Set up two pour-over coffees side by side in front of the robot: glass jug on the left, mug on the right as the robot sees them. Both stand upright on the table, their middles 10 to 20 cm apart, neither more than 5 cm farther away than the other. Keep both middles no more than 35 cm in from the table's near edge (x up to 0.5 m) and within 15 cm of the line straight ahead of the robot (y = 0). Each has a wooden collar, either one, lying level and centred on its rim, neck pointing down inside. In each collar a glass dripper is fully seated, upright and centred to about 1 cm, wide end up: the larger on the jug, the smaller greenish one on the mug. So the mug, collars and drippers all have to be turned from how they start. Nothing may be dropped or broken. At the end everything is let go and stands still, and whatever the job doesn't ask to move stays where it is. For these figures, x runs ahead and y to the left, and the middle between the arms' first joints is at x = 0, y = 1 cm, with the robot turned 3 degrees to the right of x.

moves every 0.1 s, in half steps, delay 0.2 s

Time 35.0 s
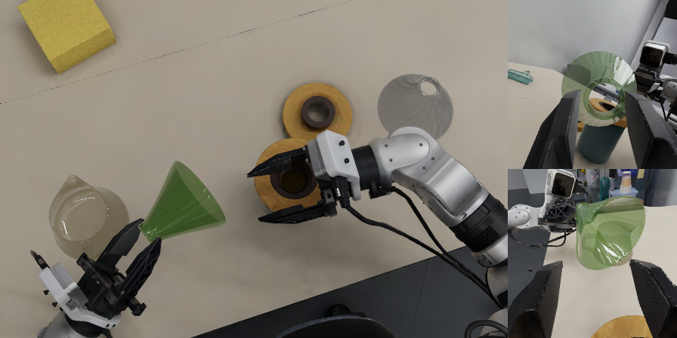C574 R500688295403511477478508597049e576686272 L471688286558465573563463432031e462703209

R500492494499498506500 L514490495505506497490
R498492493 L514490495505506497490
R498492493 L514490495505506497490
R500494494 L511492497505504497490
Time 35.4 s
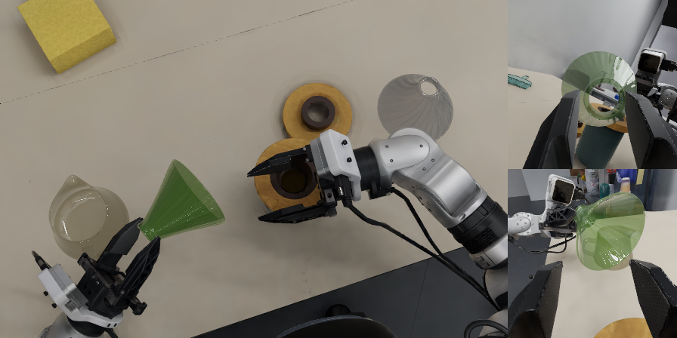C574 R500687295403508477478509597049e576687271 L471687286557462573562462432031e463703209

R499496496 L507494498
L504496499
hold
hold
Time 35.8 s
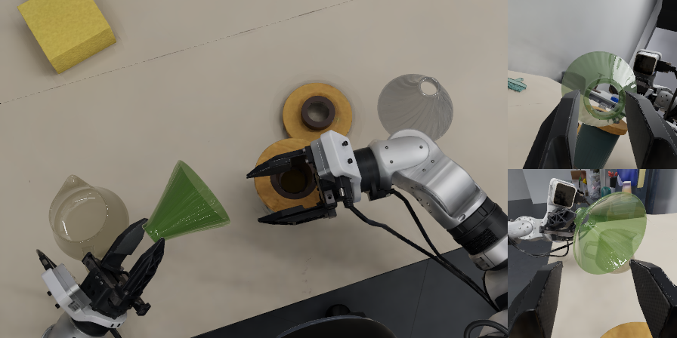C574 R500687294403507476477509597049e576687271 L472686286558460571561463430031e463703209

hold
hold
R495502488498498500482
R491502479498498501482
R478506472498498501491
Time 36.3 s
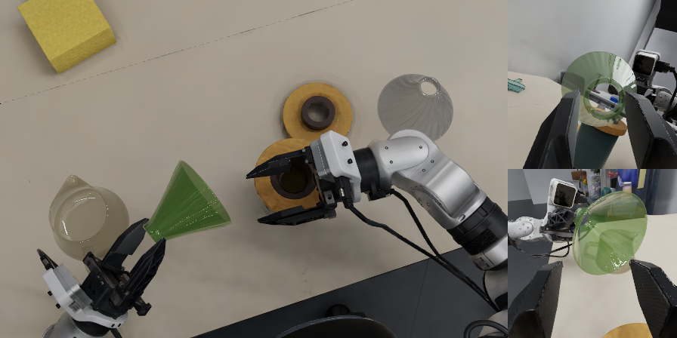C574 R500687294403506476476509597045e575687271 L472686286558459571561463429031e463703209

R470508472
R467508475
R481510485
R482508491
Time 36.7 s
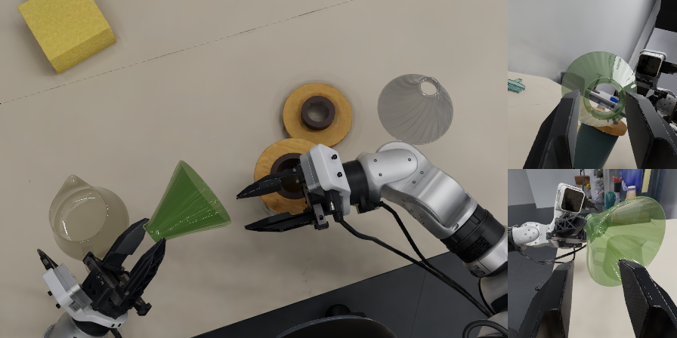C574 R496686290403504475475510596032e575689270 L472686286558459571561463429031e463703209

R481506493
R479508493
R483508494
R483508494
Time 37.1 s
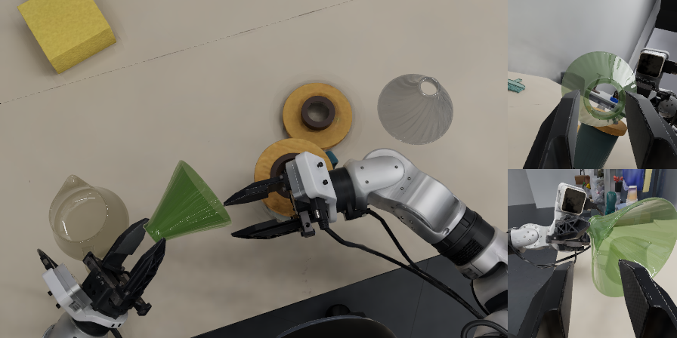C574 R493687288403504475475510596032e573690271 L472686286558459571561463429031e463703209

R483506494
R483506494
R488506497
R492506498
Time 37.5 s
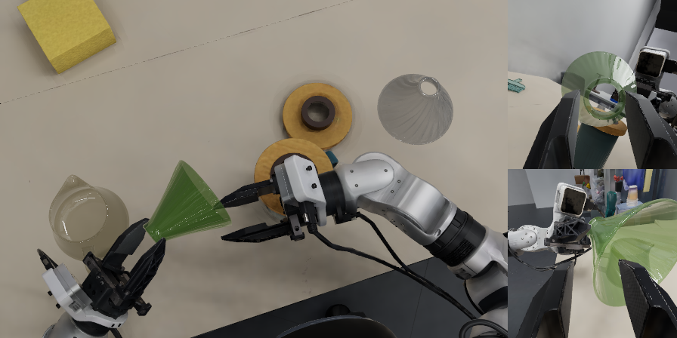C574 R490687287403504475475510596032e571691271 L472686286558459571561463429031e463703209

R496506499
R498508500
R498508500
R498506500
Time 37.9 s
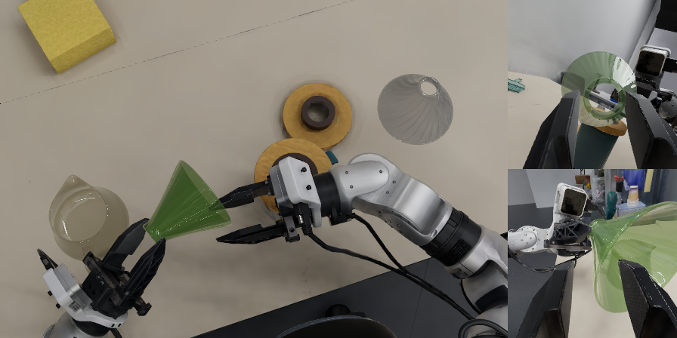C574 R489687287403504475475510596032e570691272 L472686286558459571561463429031e463703209

R500504500
hold
hold
hold
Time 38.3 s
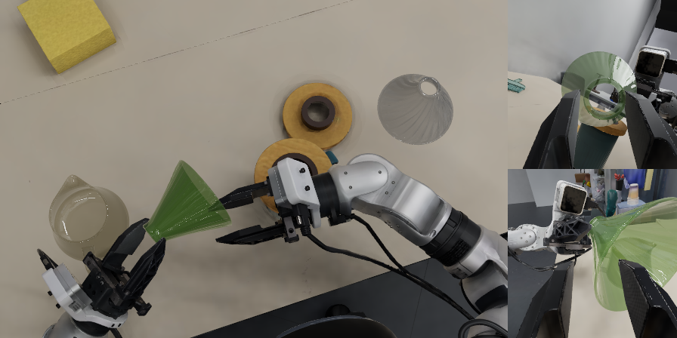C574 R489687287403505475475510596032e570691272 L472686286558459571561463429031e463703209

R500502500500500500467
R500500500500500500467
R500500500500500500483
hold
hold
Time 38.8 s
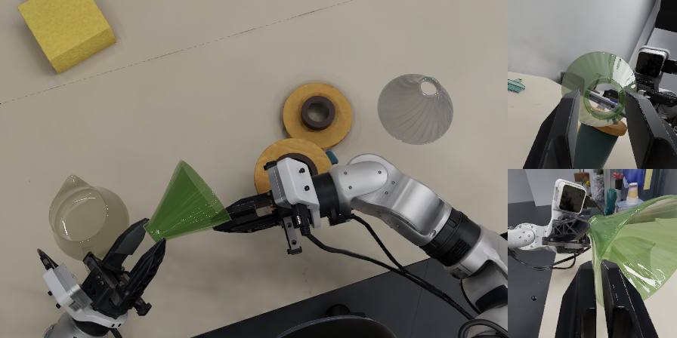C574 R489688287403505475476510596005e570691272 L472686286558459571560463429031e463703209

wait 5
L500500500500500500525
L500500500500500500525
L500502500500500500521
hold
hold
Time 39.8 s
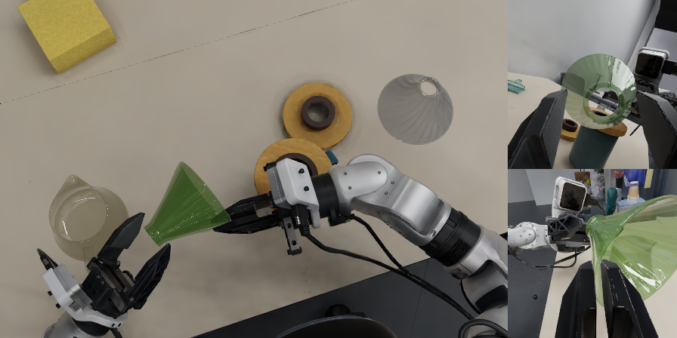C574 R489688287403506475475510596005e570691272 L472686286558459570561464429053e463703210

hold
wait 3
R511498505 L492506492498500501500
R521498507 L486510484
R536492513508498494496 L474514479490500506500
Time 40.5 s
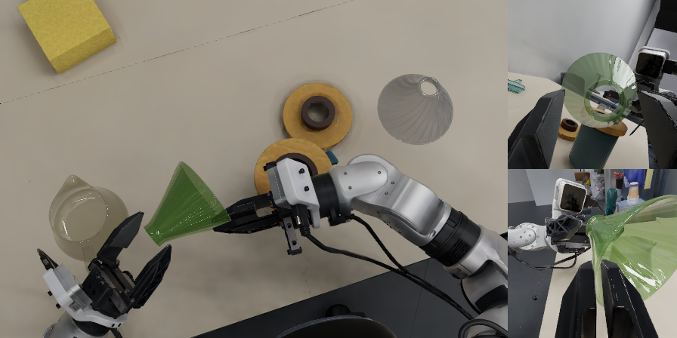C574 R489688287403506475475510596005e571690272 L472686286558459570560463429055e463703209

R546488516514498487496 L468516480485500511500
R543482517523496481496 L471512491475502518500
R534478513526494478496 L478506505468502521500
R530478514532494473496 L484500514463502524500
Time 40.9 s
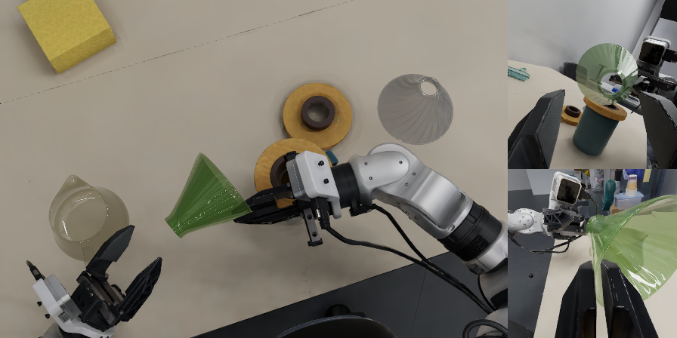C574 R495687289404513475475505597005e575686272 L469690282561468573562461431055e460700206

R531482516532496471496 L486500515464502522500
R531482516532496471496 L484500514463502524500
R530482518532498471496 L484500514463500524500
R532484520532498471496 L484500514461500523500
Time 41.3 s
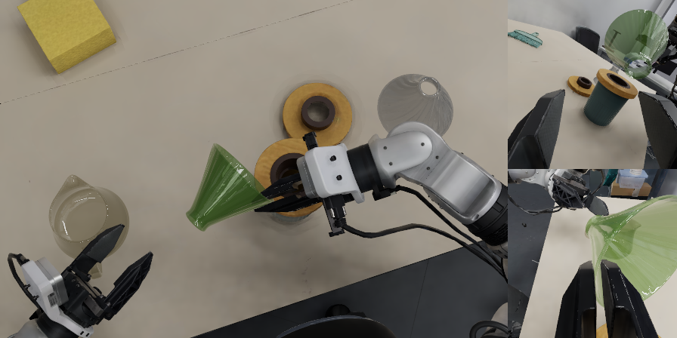C574 R501683291409533474470490595005e578677276 L466691284566495575566457439055e452693206

R532488520531498469496 L484500514461500523500
R533488523531498469496 L482498516463502524500
R533488525531500469496 L480500515463500524500
R531494524531500469496 L480506514459500523500
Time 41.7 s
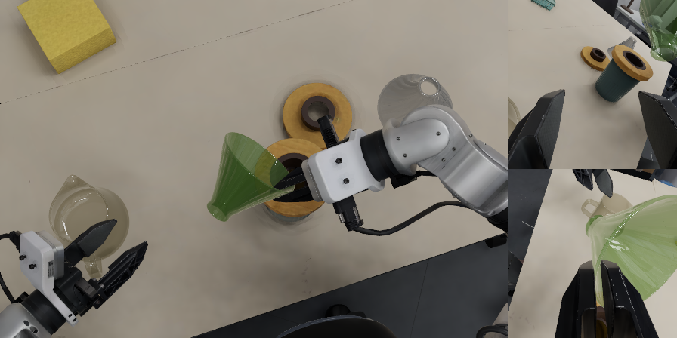C574 R506678294417553480463477590005e579668278 L464692287566523572572455448055e444683210

R530498522531500469496 L481508512459498523500
R528508520533500469496 L476514506461500525500
R526514521533502469496 L473520501463500526500
R522516518533500469496 L466526496465502530500
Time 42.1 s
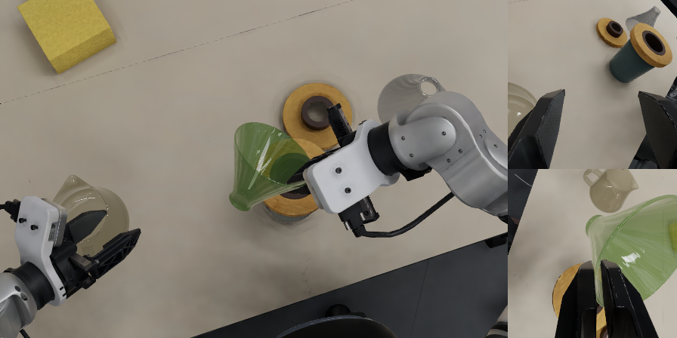C574 R511676295429570489454467582005e579660278 L462692290562549562578457455055e439673219

R522514520532500471496 L459530492466502535500
R522516520532502471496 L455530489468502537500
R521514522532504473496 L455528491470502536500
R516510518523504481496 L463520491477498525500
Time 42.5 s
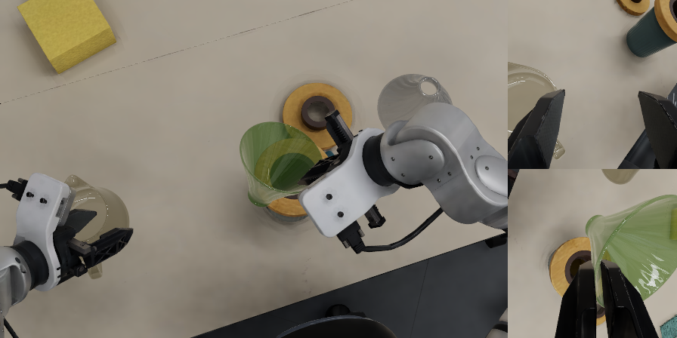C574 R514678296443582501444460572005e579656279 L459694290554570548583464458055e438665226

R516508518521504483496 L467518494482496522500
R514506518518504484496 L472512495485498519500
R514504520521504483496e499474498 L473506499489500520500
R512504519516506487496e499476496 L475506500490498516500
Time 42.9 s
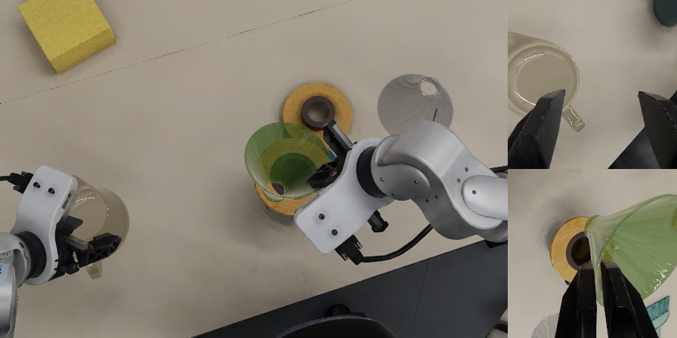C574 R516680297454588512436458565005e578653279 L455698288543583535587472460055e438662231

R514508518518506484496 L477504500493498513500
R514514516521504481496 L479500503495498513500
R514506520523504483496 L483496504498498510500
R512504519518504488496 L488494505501496504500
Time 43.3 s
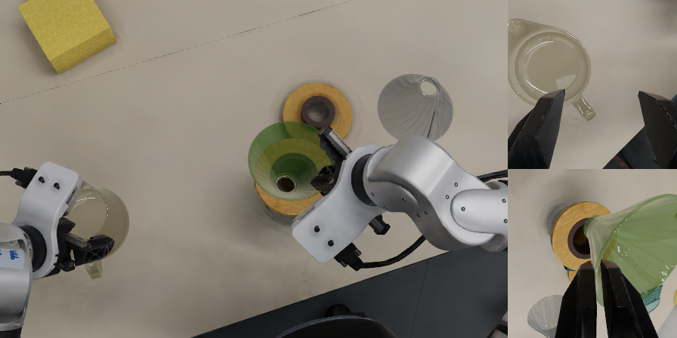C574 R518682297463591521431458559005e578650278 L452700287536589528589477459055e439660234

R508500517511506497496 L490492506
R502498515506506500496 L492490508504496501500e500486498
R500494515503506503496 L492488508504496501500e500486498
R502494517503508503496 L497494503
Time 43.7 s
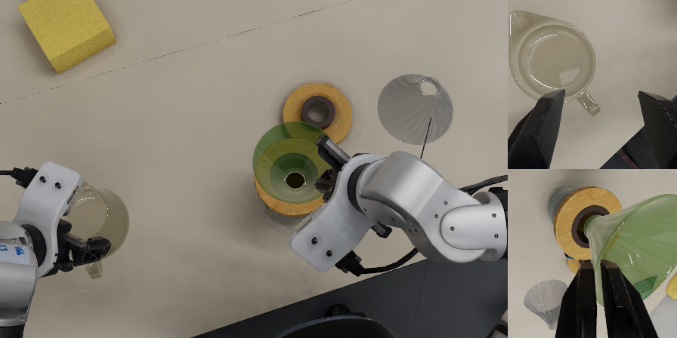C574 R519683298470591528427459554005e577648279 L451701287533591527589479460055e439660235

R502494517503508503496
R500496515503506503496 L499494504
R500496508 L499496504
R501498504 L500496502
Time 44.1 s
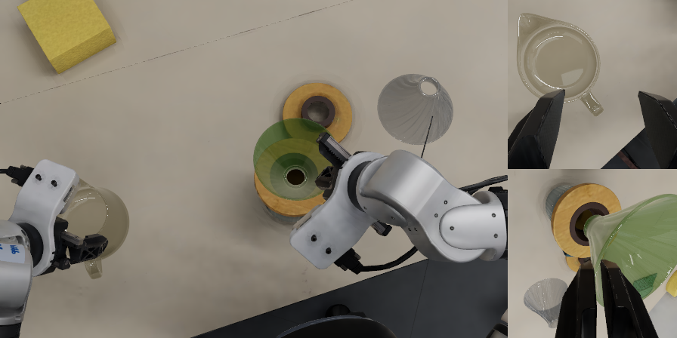C574 R520683299470591529428458555005e577648279 L450700288532591527590480461055e439659235

hold
hold
hold
hold
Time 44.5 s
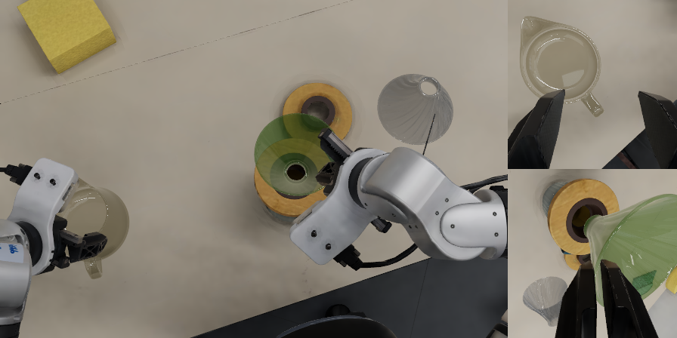C574 R520682300470590530429458556005e577648279 L450700288532590528590480461055e439658235

R500510500 L503512503502500500481
R500522502501500502496 L507524506504500501481
R500534502 L515536512504500499489
R500536500501500502496 L520534518506502500500
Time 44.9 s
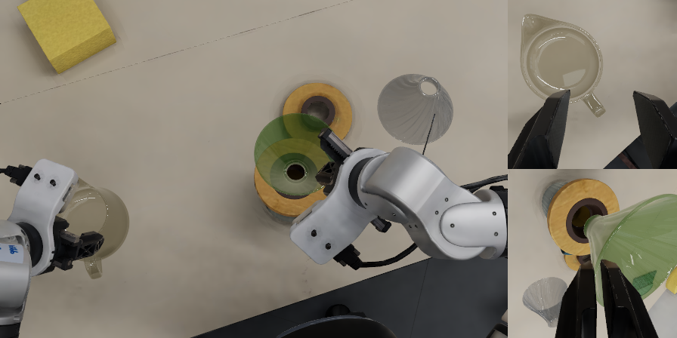C574 R520683300469590530429457556005e577649279 L450701288531591528590481462043e439659235

R500532500 L518532517
R500522500501498502496 L514520512
R500518500 L512516509
R499514498 L510514509
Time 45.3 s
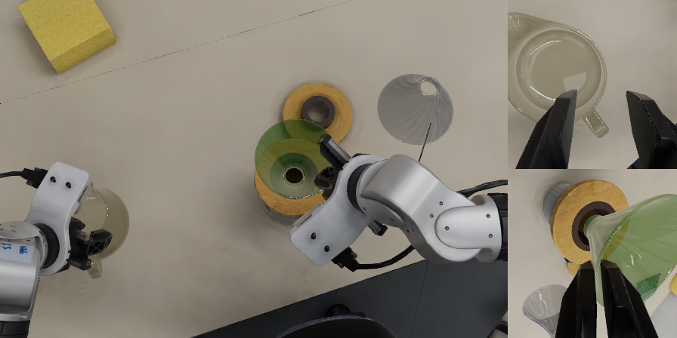C574 R520689300468590530430456556005e578652279 L452708290531590530590481462037e439663236

R497514495 L510516509
R499514498 L508514508
R499514498 L507514506e500500502
R499512498 L507512506e500500502
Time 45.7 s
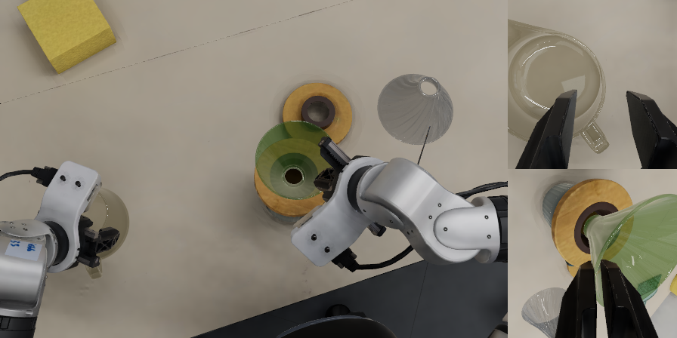C574 R520691301467589531430455556005e579653278 L454711291531590530590482461037e440665237

R497510495 L509516504
R497508495 L507512504
R499506496 L506506501
R499502496 L502502499
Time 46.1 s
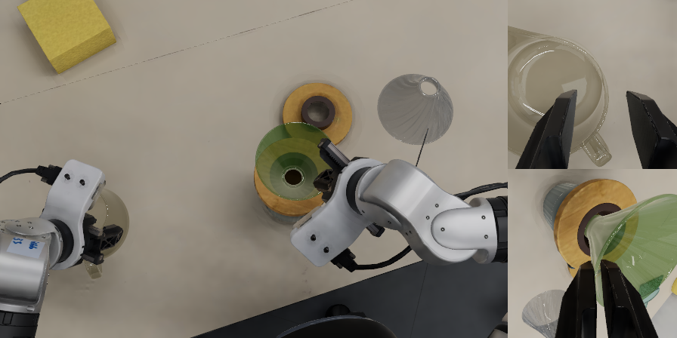C574 R520693301467589531430455556005e579654278 L454713292531590531590482461037e440666237

R499502496 L502502499
R499502496 L504502499
R499502496 L502502499
hold
hold
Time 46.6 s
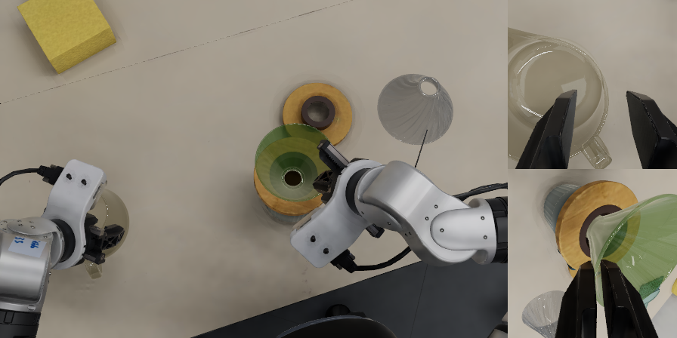C574 R520694301467589531430455556005e579654278 L454713292531590531590482461037e440666237

hold
hold
R500500500500500500526 L502500500500500500464
R500500500500500500526 L502500500500500500464
R500500498500500500517 L500500500500500500479
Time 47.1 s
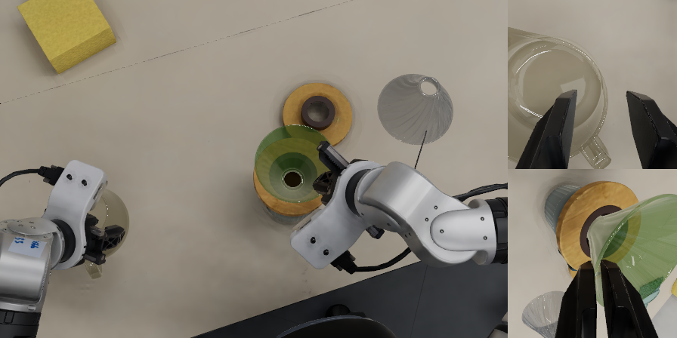C574 R520694300467589531430455555008e579654278 L455714292531590530590482461029e440666237

L500500500500500500495
L500500500500500500495
L500500500500500500495
hold
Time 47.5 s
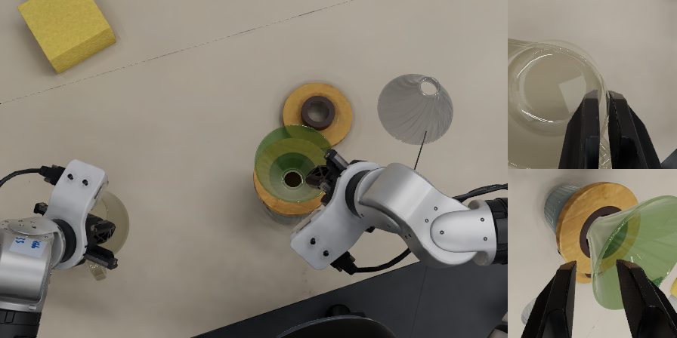C574 R520694300467589531430455555029e579654278 L455714292531590530590482461006e440666237

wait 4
R505490497 L500488500
R508478492 L500476500
R523460500496504501500 L510462501502508500495
R535450509493508504500 L518454501503514503495
R543458534488516507500 L529470499503522505495
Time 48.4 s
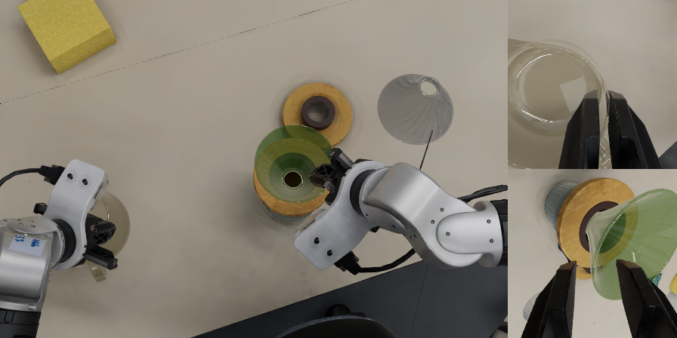C574 R521691300467589532431454556029e580653277 L455712292532590530590481460006e440665238

R541472550483518510500 L536488497503526505495
R538484555483518510500 L535498499503526505495
R538492561482522512500 L553500501503530505495
R539498566481526512500 L567500505503534505495
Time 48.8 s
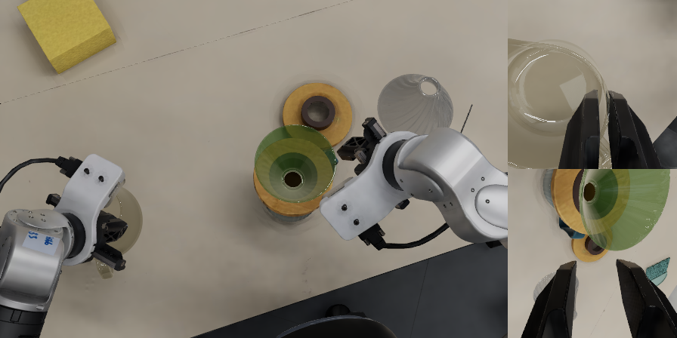C574 R528685307467590529438456565029e584651273 L461707291535590526584482449006e441663239

R532500553483522510500 L557502502501528502495
R517516539481522512500 L555504502501524502495
R507530531478524513500 L563502504500526502495
R502530523483520510500 L559498505500524502495e518490534
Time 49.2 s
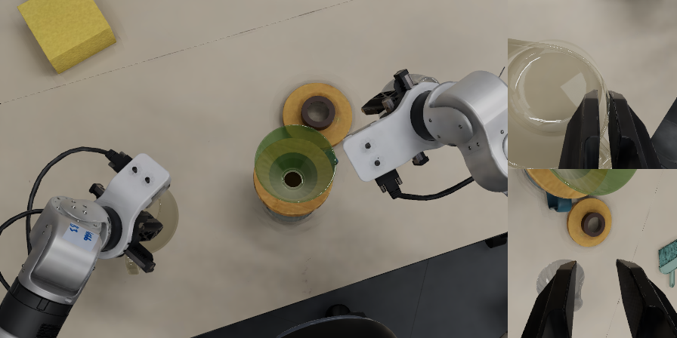C574 R534684317465590526451459577029e583652274 L472708291539590519573482434006e442664244

R498536524482524512500 L536500503501516504495e513486524
R490546522478528513500 L527502501500510502495
R486556523473534516500 L520502501500508500495
R489556526473536516500 L511496505
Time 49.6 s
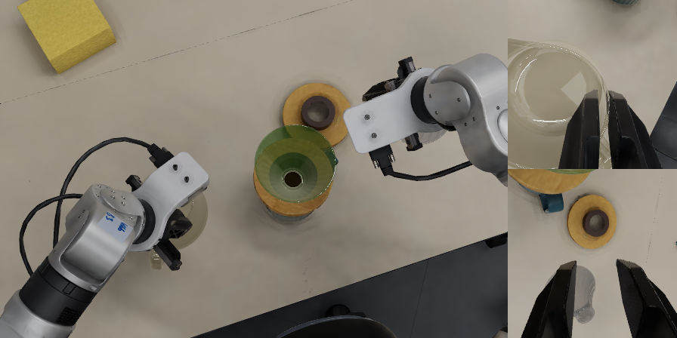C574 R534690322462590520465465587029e581655277 L481708291540591514564483425006e445663249

R489556526473536518500 L501496504
R489554528475534518500 L502494507
R489552526475534516500 L502494507
R492542525480530514500 L502494507
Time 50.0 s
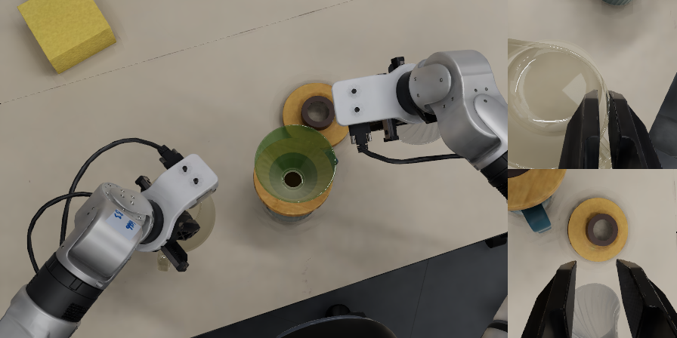C574 R532701326457589514486478597029e576661281 L483709291540591512563482424006e446663250

R493532519484524513500 L501496504e498484500
R494524515487518511500 Le499484498
R493520513489514510500
R493514511492512508500
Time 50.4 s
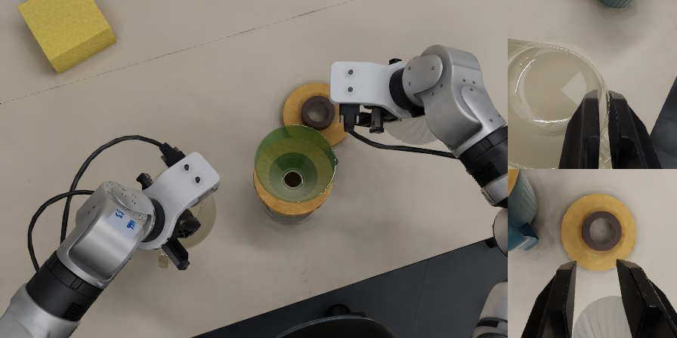C574 R531710330453588511505490599029e571665283 L483708292540591513562484423006e446663250

R494512509492510506500
R492510506492510506500
R493506504495506505500
R492504506497506505500
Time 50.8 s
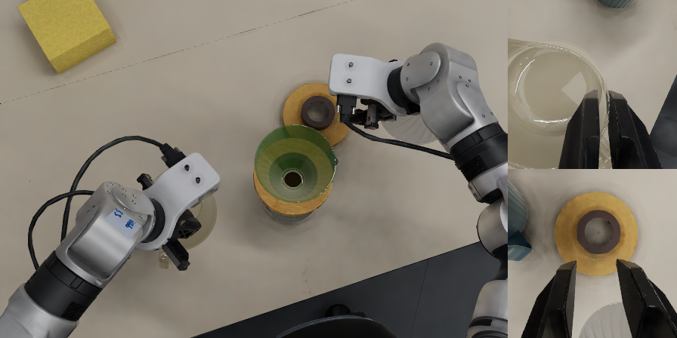C574 R530713332451587510513496599029e568667284 L483708291540591512562483423006e446662250

R492506506497506505500
R490504506497504505500
R493500502
R494496500
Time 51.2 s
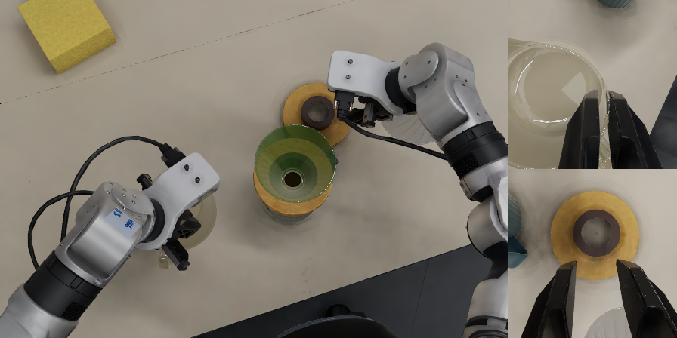C574 R530715332450586510518499598029e566669285 L483708292540591513562483423006e446661250

R494492500
R494494500
R494494500
R496494501
R498496500
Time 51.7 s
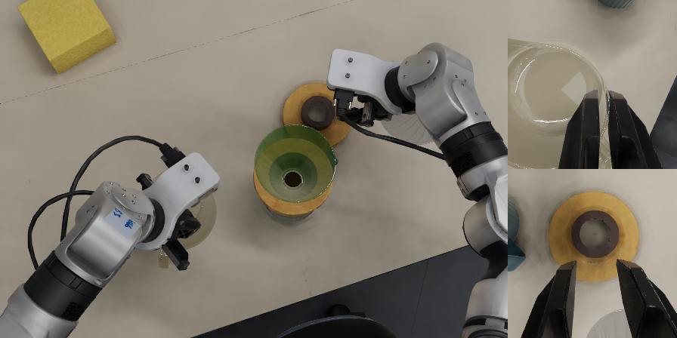C574 R530716333449586510519500598029e565669285 L483708292540591513562483423006e446661250

hold
hold
hold
R500500500500500500537 L500508500
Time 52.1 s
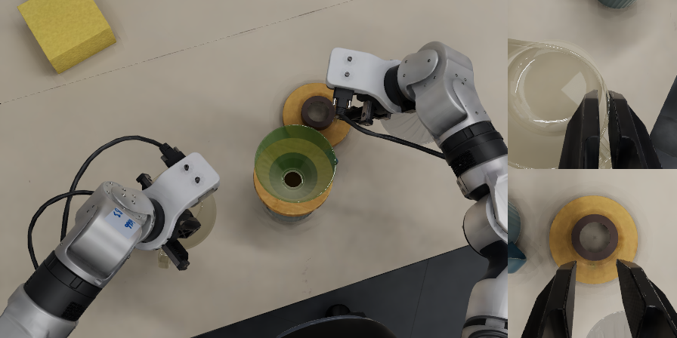C574 R529715333448585510518500598029e565669285 L483708292540591513562483423006e446661250

R500500500500500500537 L500516500498500500495
R493510502500502502522 L500526500
R489518503 L502534500
R482530506500504502500 L500526502
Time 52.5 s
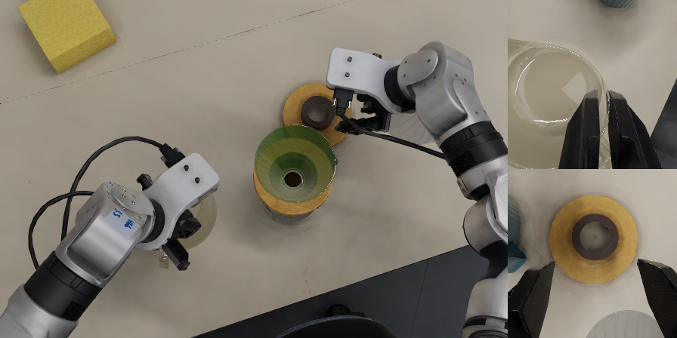C574 R529715333448585510518500598063e564669285 L483709292540591512562483424006e446662250

R482536506500506502500 L500516502
R484536506 L500508500
R492524506 L500508498
R494520507 L502506499
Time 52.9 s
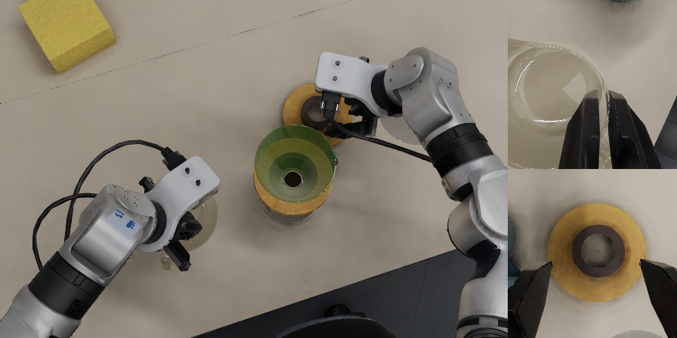C574 R525720333447584510519501598065e561671285 L483713292541591512562482424006e446664250

R494518507 L502504500
R493518504500502500500
R495516505
R495514505
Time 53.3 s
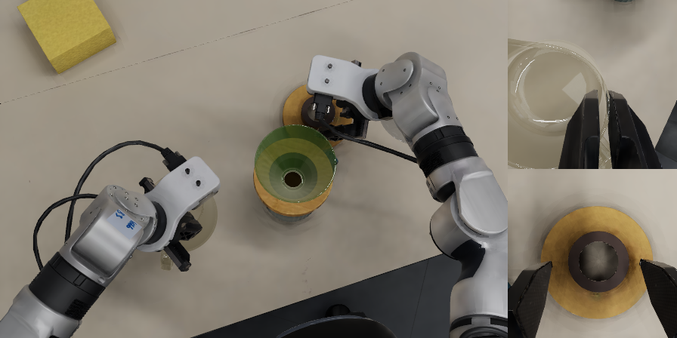C574 R523723334446584510521501598065e557673286 L483714292540591512562482424006e446664250

R495512503
R500512502e484504500
R500508502
R500506500
